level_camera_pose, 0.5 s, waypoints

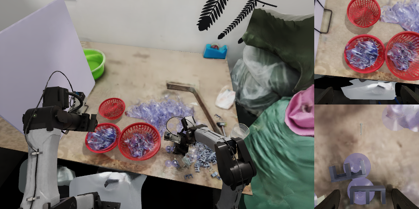R 117 863 397, -41 91 8, 24 2 97, 72. L -296 562 364, 4 87 50, 100 -1 -6, 92. Camera 879, 1 77 64, 100 -1 0
R529716349459591508524502597072 L426641341504587550600499494092

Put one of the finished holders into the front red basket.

R529716349459591509524502597058
